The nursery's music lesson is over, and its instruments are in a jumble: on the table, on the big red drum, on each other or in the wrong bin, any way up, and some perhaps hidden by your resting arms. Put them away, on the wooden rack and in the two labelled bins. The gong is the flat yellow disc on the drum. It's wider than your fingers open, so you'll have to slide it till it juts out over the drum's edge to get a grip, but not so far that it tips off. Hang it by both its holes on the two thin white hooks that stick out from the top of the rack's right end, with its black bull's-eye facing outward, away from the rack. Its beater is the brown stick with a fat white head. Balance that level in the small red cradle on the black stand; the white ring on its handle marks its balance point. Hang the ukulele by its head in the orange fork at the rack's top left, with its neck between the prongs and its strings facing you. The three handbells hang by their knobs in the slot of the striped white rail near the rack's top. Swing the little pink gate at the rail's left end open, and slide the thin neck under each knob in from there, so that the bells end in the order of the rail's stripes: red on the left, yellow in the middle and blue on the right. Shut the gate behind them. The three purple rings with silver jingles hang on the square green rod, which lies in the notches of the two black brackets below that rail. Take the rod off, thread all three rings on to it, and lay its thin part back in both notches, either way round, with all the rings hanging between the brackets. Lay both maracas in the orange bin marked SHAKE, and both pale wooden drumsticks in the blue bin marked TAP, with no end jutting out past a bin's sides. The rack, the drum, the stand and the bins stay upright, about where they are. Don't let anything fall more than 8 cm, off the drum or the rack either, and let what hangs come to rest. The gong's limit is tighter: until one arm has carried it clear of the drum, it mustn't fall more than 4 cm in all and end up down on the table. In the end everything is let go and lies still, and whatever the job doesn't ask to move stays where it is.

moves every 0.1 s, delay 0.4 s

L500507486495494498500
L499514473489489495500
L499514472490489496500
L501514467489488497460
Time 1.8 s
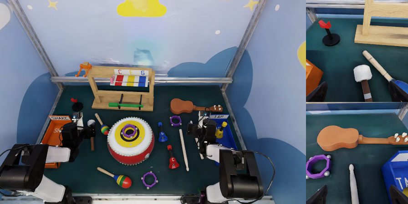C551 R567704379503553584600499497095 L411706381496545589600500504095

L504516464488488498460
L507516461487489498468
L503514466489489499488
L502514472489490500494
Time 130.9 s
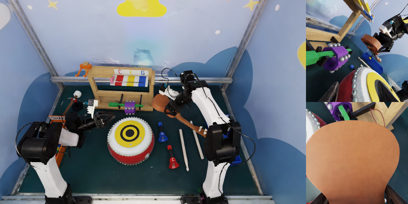C551 R523677387452585524553506585081 L454683381590499544534439428060

R469462479488509527490 L517485480528506511500
R469462478488508526490 L517485480528505511500
R469461477487506526490 L516485480528505510500
R469461476486505526490 L516486480528505510500
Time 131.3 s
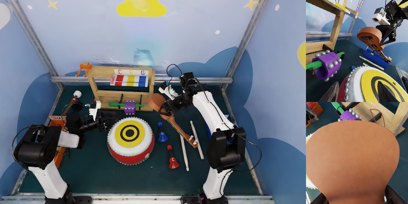C551 R517672380439576522561527574081 L458680376592498539536463414060

R470460476485503526490 L515487481527505509500
R470461474484502526490 L515487481527504509500
R471460473484500525490 L515487480527504508500
R472460471483499524490 L515487480528504508500
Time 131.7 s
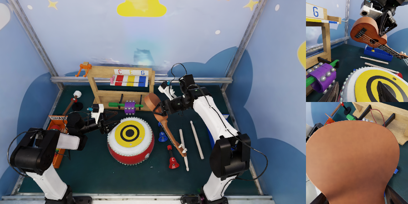C551 R509665373427565519561550562081 L463676371594497535534491407060

R474461472484497522490 L515487480528504508500
R476463473486496520490 L514486481528504508500
R481469478490495516490 L514486480528504507500
R485474482494495512490 L513488481527503507500
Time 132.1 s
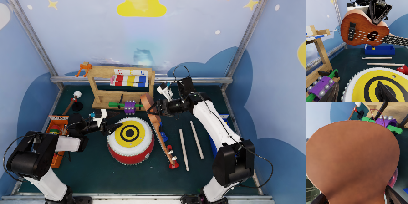C551 R502659366416553512551572546081 L466672367595496530530518406060

R490478488498496509490 L514490480527503506500
R493482492501497507490 L513489481527503506500
R495484494503497506490 L513488481527503506500
R496484496504497506490 L512487482528502505500
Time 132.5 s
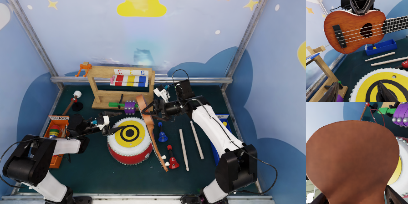C551 R497654359409542504541585534081 L470669363596494526526542413060

R496484496505497506490 L513488481528502505500
R496485496505497505490 L513490482527501505500
R497487496505497504490 L512490483527501504500
R498490497504498503490 L511490483527500504500
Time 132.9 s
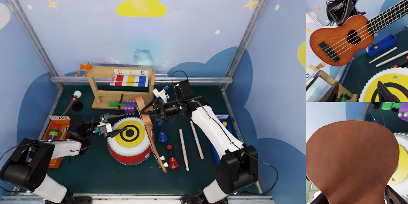C551 R495652358408539502538588529081 L474665357598493520520568429060

R499495499502499502490 L511490484526500504500
R499498501 L511490484527500503500
L512490485527499503500
L512491485527499503500
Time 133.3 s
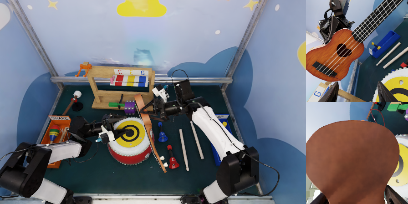C551 R494649357407536501534588532081 L477662352598491515515586451060

L511490485527499502500
L511490486527499502500
L510492488525498502500
L510492489523498502500
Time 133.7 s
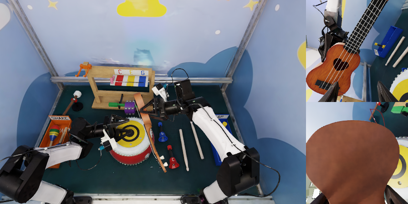C551 R494648357406534501532588535081 L480659348599490511513595472060

R500502500 L508492491519498501500
L508493493516498501500
L508493494515498501500
L508492494514498501500
